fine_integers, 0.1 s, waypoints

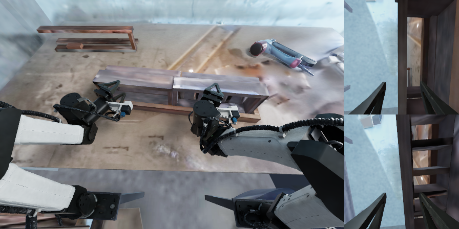R 403 -133 174, 93 -35 -6, -3 9 -100, 66. L 422 250 155, 88 -47 -7, -8 0 -100, 67. Camera 64 11 570, 50 3 -87, 4 -100 -1
40265,-13315,17376,-9856,15421,-13861,6620,42185,25034,15493,-10200,16117,-15377,6693

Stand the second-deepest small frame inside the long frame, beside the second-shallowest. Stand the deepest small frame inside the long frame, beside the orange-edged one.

35957,-14825,14638,-11480,16211,-14901,6786,38496,24235,16758,-9828,16708,-15668,6715
